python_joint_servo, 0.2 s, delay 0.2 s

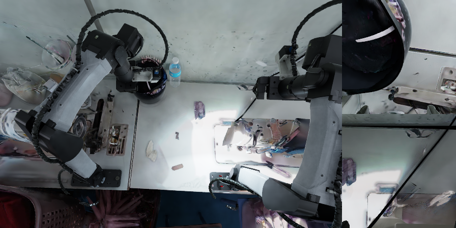R joints -13 76 97 -84 -5 -12, 269 -332 297, 46 -1 -89, 1 -100 1, 93. L joints -27 103 108 -85 -3 59, 325 131 216, 18 -3 -98, -98 -8 -18, 52. Camera -21 -18 782, 38 0 -93, 2 -100 1
right.servo_j([-0.225, 1.326, 1.689, -1.467, -0.089, -0.211])
right.gripper.move(0.093)
left.servo_j([-0.469, 1.796, 1.894, -1.488, -0.050, 1.029])
left.gripper.move(0.052)

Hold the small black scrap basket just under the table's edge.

left.servo_j([-0.503, 1.865, 1.955, -1.539, -0.059, 1.119])
left.gripper.move(0.051)
